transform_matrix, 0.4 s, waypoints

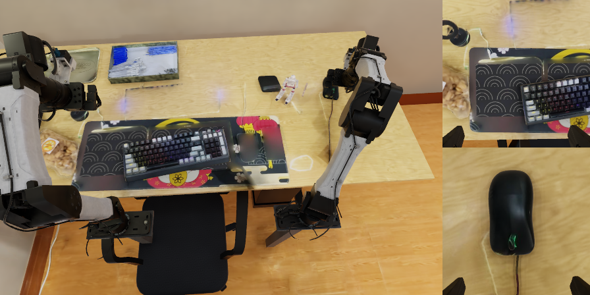R 481 -515 89, 38 -12 -92, -26 -97 2, 94. L 276 352 305, 43 0 -90, 0 -100 0, 95. Camera -165 -25 862, 46 -1 -89, -4 -100 -1
right matrix: 0.888 -0.258 0.380 0.481 -0.231 -0.966 -0.117 -0.515 0.397 0.016 -0.918 0.089; gripper: 0.094
left matrix: 0.904 0.002 0.428 0.276 0.001 -1.000 0.003 0.352 0.428 -0.002 -0.904 0.305; gripper: 0.095

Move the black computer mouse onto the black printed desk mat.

right matrix: 0.867 -0.259 0.425 0.507 -0.234 -0.966 -0.112 -0.514 0.439 -0.003 -0.898 0.084
